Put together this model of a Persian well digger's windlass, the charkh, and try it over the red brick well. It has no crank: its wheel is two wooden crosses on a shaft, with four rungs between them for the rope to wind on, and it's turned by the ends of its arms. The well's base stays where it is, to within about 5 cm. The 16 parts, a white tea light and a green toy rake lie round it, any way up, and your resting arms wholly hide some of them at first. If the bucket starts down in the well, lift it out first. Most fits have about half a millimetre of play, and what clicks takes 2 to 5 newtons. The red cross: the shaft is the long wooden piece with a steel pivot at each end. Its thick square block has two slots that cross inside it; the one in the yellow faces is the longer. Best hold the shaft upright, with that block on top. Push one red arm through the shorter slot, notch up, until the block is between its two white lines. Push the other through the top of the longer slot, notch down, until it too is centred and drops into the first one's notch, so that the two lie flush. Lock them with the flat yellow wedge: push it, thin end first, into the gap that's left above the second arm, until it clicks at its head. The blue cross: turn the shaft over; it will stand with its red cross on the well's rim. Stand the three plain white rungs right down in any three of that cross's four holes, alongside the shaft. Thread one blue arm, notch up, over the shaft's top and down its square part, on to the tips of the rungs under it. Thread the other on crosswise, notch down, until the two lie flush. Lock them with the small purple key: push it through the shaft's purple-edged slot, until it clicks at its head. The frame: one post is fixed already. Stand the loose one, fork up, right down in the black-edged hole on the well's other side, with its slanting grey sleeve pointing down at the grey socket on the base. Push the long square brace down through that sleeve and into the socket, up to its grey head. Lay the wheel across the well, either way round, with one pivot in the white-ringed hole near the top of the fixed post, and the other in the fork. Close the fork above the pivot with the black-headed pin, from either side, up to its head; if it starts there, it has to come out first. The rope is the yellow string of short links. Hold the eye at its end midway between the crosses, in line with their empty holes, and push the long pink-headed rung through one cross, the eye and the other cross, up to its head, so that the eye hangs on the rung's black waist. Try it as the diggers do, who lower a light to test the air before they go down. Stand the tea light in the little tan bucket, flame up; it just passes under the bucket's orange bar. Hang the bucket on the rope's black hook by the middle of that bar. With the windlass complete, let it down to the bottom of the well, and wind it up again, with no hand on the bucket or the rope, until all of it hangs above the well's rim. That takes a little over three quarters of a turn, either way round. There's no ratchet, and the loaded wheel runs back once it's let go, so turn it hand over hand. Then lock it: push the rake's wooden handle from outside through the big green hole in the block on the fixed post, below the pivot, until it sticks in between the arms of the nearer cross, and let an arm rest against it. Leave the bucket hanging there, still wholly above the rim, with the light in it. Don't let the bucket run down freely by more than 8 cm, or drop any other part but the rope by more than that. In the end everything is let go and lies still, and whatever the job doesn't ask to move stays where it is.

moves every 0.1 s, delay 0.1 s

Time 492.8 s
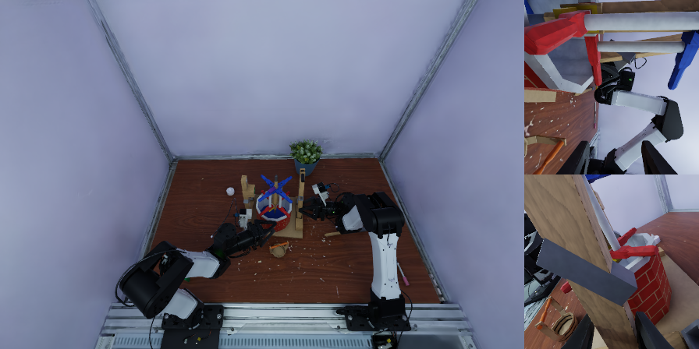C551 R533703370400500505505547588040 L509688341588512546510401506050

R500497502
R500497502
R500497502
R500497502
R500497502
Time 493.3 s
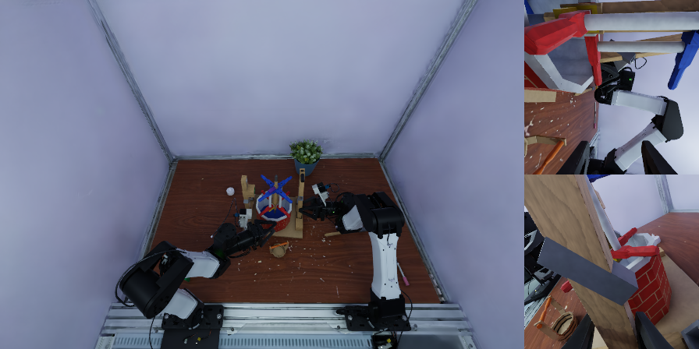C551 R533703370400500505504546589040 L509688341588512546510401506050

R500497502
R500497502
R500497502
R500497502
R500497502
R500498502
R500497502
R500498502
R500498502
R500497503507502500500
R501496504513503500500
R501495504519504500500
R503497505521505500500
R503499504520506500500
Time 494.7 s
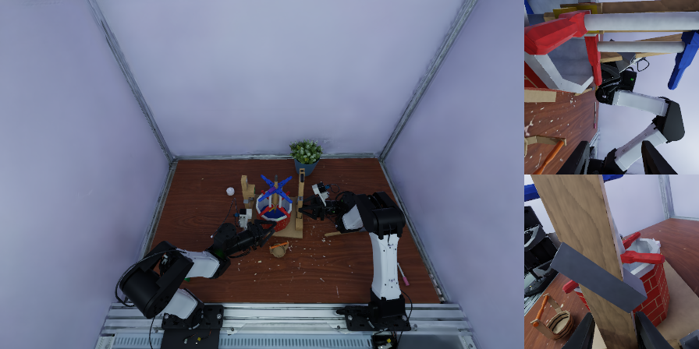C551 R533701370400500504504536593039 L509688341588512546510401506050

R504501504519507500500
R504502504515507501500
R504503505512507501500
R504503506508506501500
R504503505504506501500
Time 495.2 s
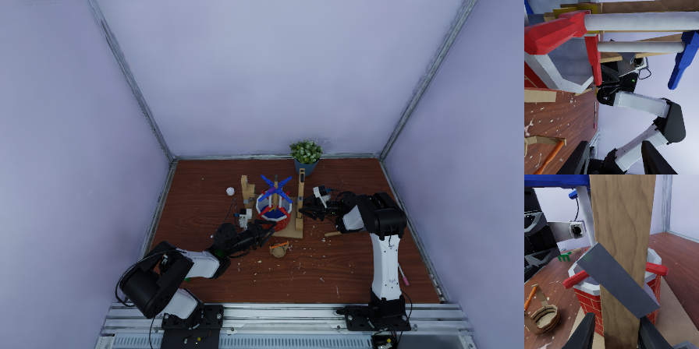C551 R533700370400500506506517598039 L509688341588512546510401506050

R504503505502505501500
R504503505501505501500
R504503505501505501500
R504503504500505501500
R503502503500503501500
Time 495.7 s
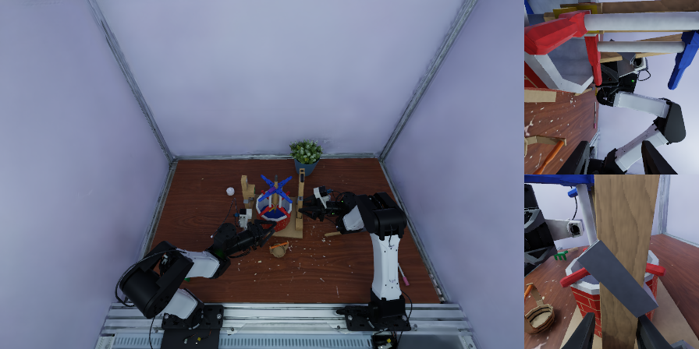C551 R533700370400500508508515599039 L509688341588512546510401506050

R502501502
hold
hold
hold
hold
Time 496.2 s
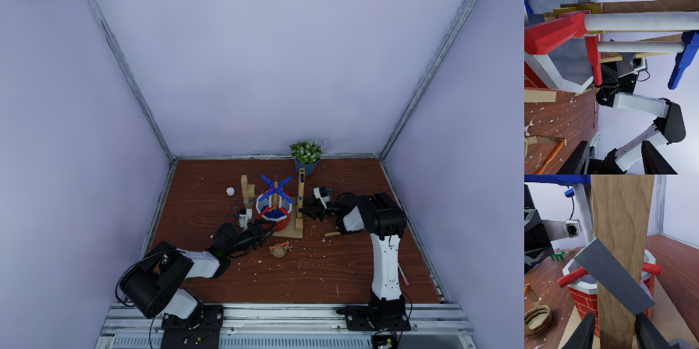C551 R533700371400499510510514598039 L509688341588512546510401506050

R501501500500500500495
R501501500500500500495
R501501500500500500495
R501501500500500500495
R500501500500500500495
R500501500499499500495
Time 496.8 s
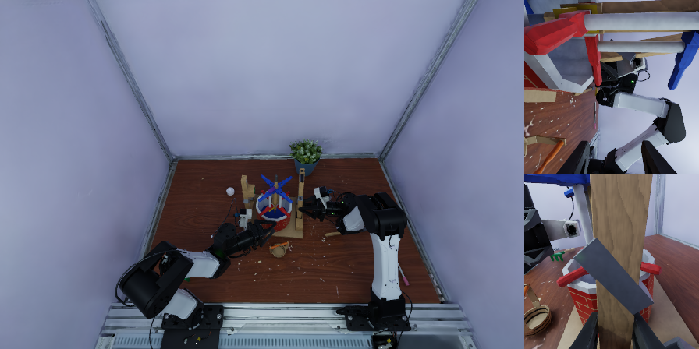C551 R534700371401499510510514598031 L509688341588512546510401506050

R500501500499499500495
R500501499499499500495
R500501499500499500495
R499501499500499500495
R500501500499499500495
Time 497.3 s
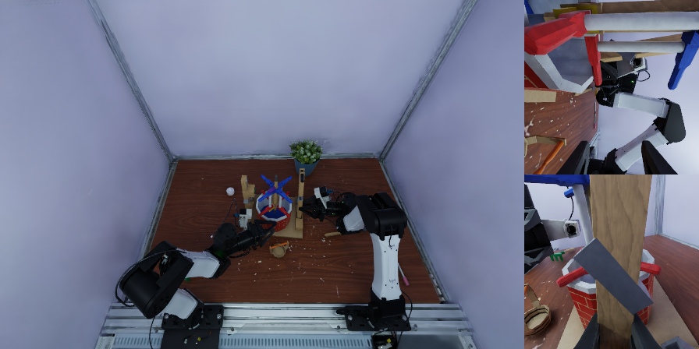C551 R534700371401499510510514598027 L509688341588512546510401506050

R500501500499500500508
hold
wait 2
R500500499504500499500
R500500499508500498500
R501501498510500498500
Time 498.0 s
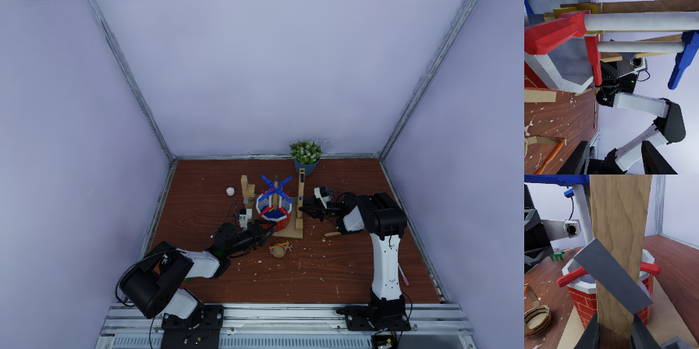C551 R534700371401499510510514599027 L509688341588512546510401506050

R502502498511500498500
R502503495512500498500
R501505492513500497500
R499506492512500497500
R497507492511500497500
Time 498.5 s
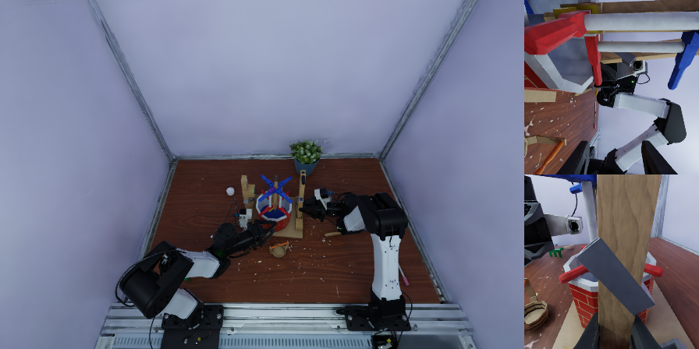C551 R534700370400500509509505599027 L509688341588512546510401506050

R498511496504500498500
R499516499499500498500
R501520499496501498500
R502523499495501498500
R503525499494502498500
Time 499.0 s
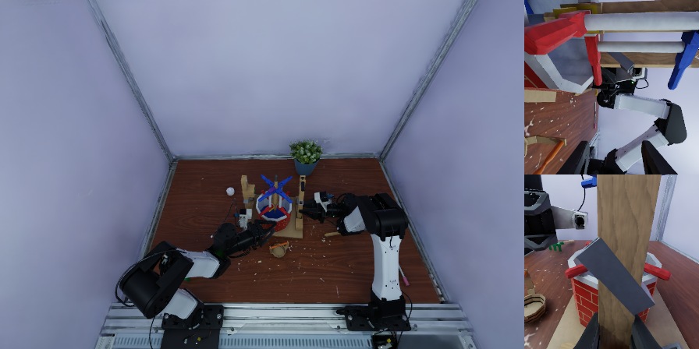C551 R534701369400500508508497600027 L509688341588512546510401506050

R502521498495501498500
R500518499497501499500
R500515500498501499500
R500512500499501499500
R501512501
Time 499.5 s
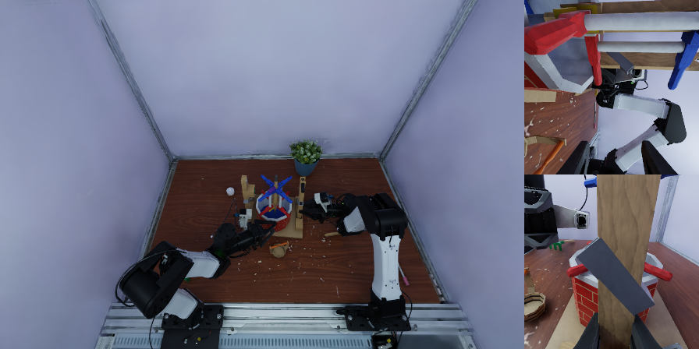C551 R533701368400500508508495600027 L509688341588512546510401506050

R501512501
R500512501
R501512501
R500512501
R500512501
R501512501
R501512501498502499500
R500512501498502499500
R500512501498502499500
R501512501498502499500
R501512501498502499500
R501512501498502499500
R500503501500501499500
R500494502502500500500
R500494502502500500514
R500495502501500500514
R500495502501500500508
R500495501
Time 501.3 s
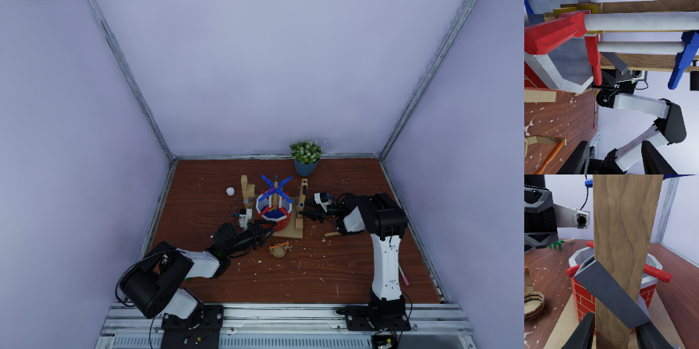C551 R533701369400500507507494600040 L509688341588512546510401506050

R500495500
R500495500
R500495500
R500495500
R500495500
R500495500
R500495500
R500495500
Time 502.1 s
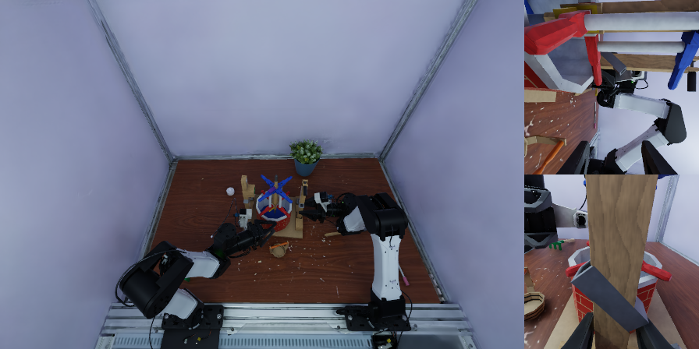C551 R534701369400500507507495600040 L509688341588512546510401506050

R500496500
R500496500
R500496500
R500496500
R500496500
R500496500
R500496500
R500497500
R500497500
R500497500
R500497500
R508498499
R517499499501500499500
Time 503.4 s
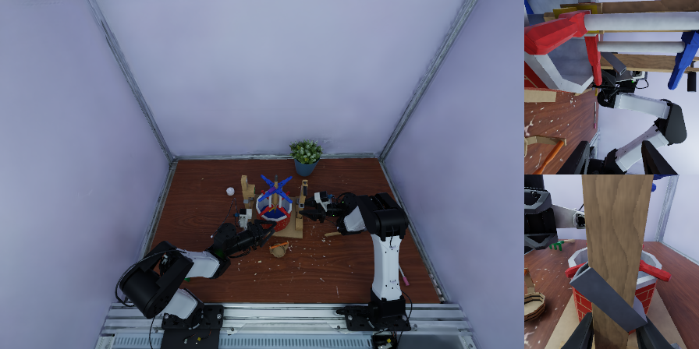C551 R534700369400501508508496600040 L509688341588512546510401506050

R525500499
R527504497
R523505499493500499506
R520498501491501500506
R514478500491501500500
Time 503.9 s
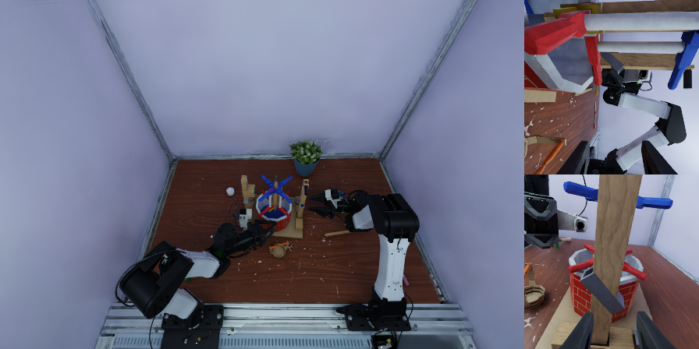C551 R543694371401500510510487599044 L509688341588512546510401506050

R509464500491501500500
R506457494488500500500
R505460490483501501500
R500474490478501501500
R494485492475500502500
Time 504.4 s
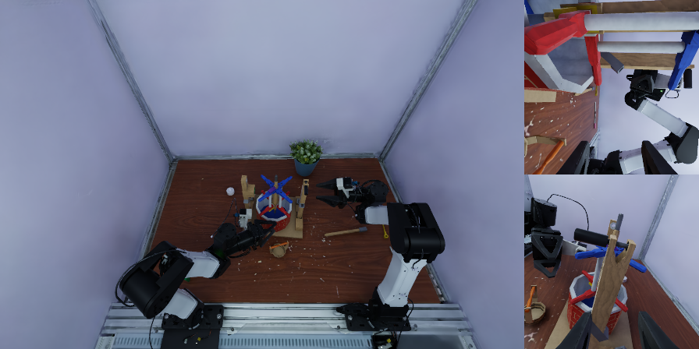C551 R547669368401499511511476596045 L509688341588512546510401506050

R490504498474500502500
R489518504475500502500
R488525508477500501500
R488525509479501501500
R489523510482501501500
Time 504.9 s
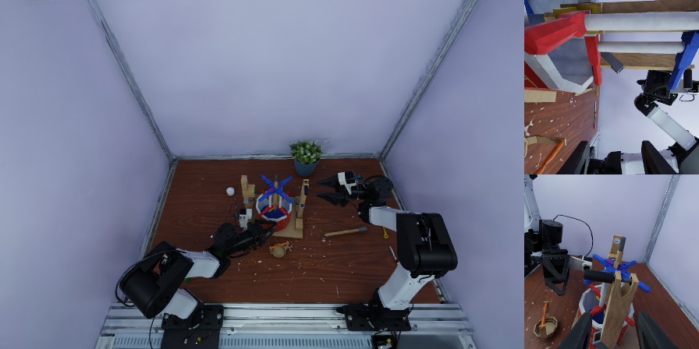C551 R545662364400500510510484598045 L509688341588512546510401506050

R490520510485501501500
R493519510486502500500
R495519510486502500500
R497519510487502500500
R497517509488502500500
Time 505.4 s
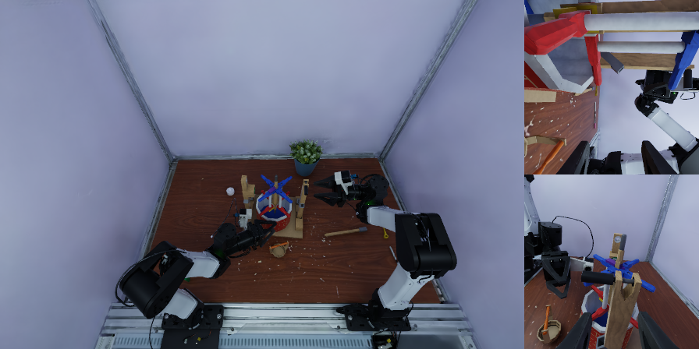C551 R543663365400500509509488599045 L509688341588512546510401506050

R497517509488502500500
R497517509488502500500
R497516508489501500500
R498514506491501500500
R499513505493500500500
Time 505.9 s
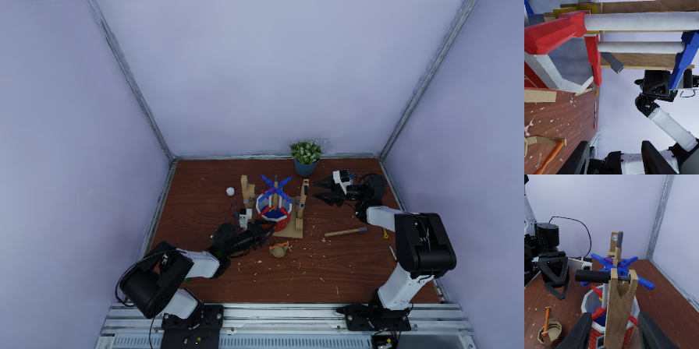C551 R542665366401500511511493599045 L509688341588512546510401506050

R500510502495500500500
R500505501
hold
hold
hold
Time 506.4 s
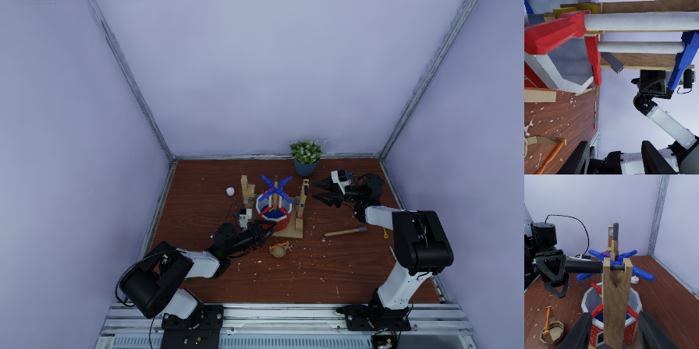C551 R542667367401501511511498599045 L509688341588512546510401506050

R502494500497502500489
R504488501494504500489
R509488502489508499494
R514487501486512499500
R516495502483514499500
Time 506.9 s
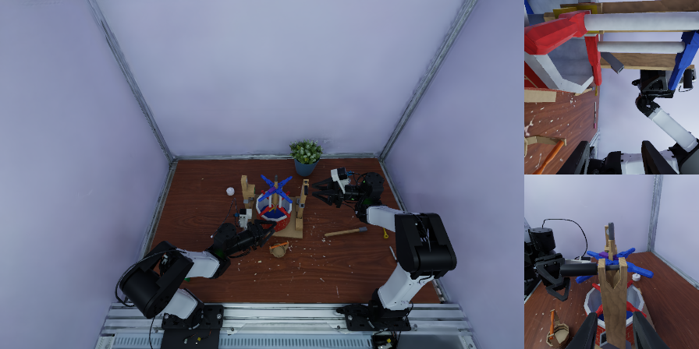C551 R542666367401502515515507599035 L509688341588512546510401506050

R519506504479516499500
R520517503475516499500
R521520500474517499500
R523519498474517499500
R523518496475517499500
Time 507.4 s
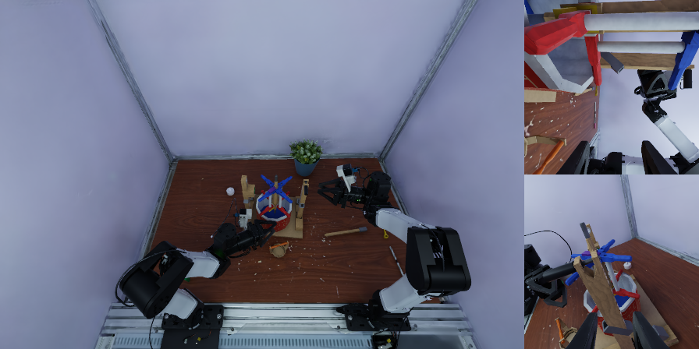C551 R549668369406510532534531589035 L509688341588512546510401506050

R523520495475517499500
R523523493475517500500
R523524492475517500500
R523524491475517500500
R523523491475517500500
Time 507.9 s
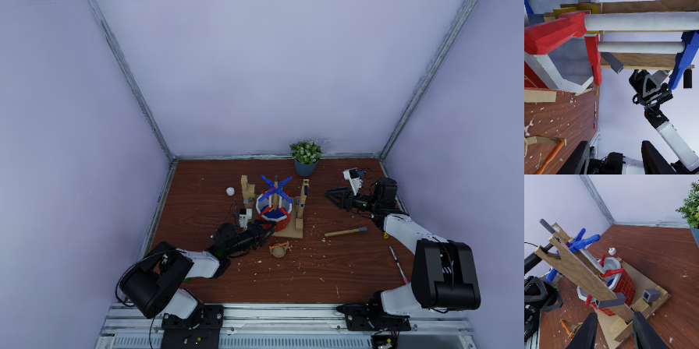C551 R557676369415523547552554567035 L509688341588512546510401506050

R523523490476517500500
R523524489475518500500
R523524488475518500500
R523522487475518500500
R524521487476518500500
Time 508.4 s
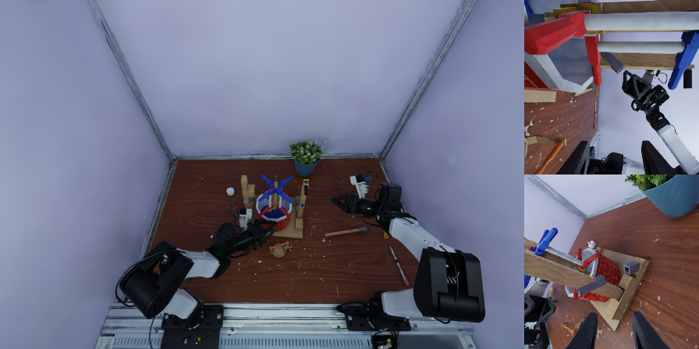C551 R566685367427540555564569535035 L509688341588512546510401506050

R524519487476518500500
R523516488477517500500
R523513490478517500500
R523509492479518500500
R524508492479518500500
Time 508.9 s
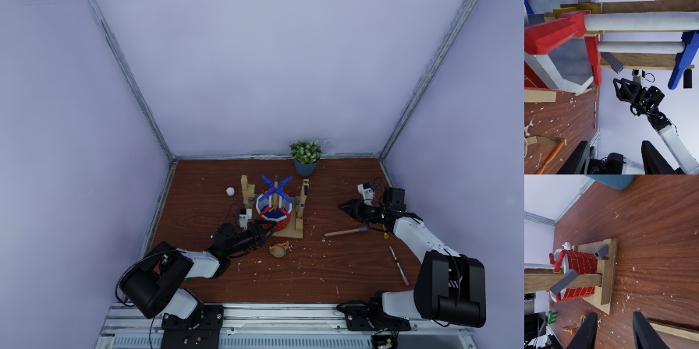C551 R574693362440558554568573497035 L509688341588512546510401506050

R524509492478519500500
R524509492477519500500
R523511491476519501500
R523511491476519501500
R523511490476519501500
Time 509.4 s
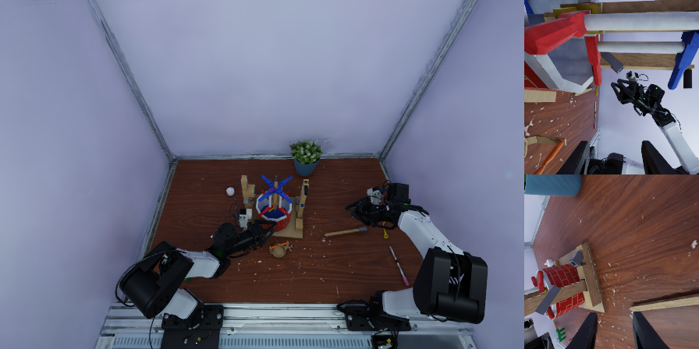C551 R583697361452573549564567463035 L509688341588512546510401506050

R522510490477520500500
R522509490477520500500
R522509490477520500500
R523509490477520500500
R522510489476520500500
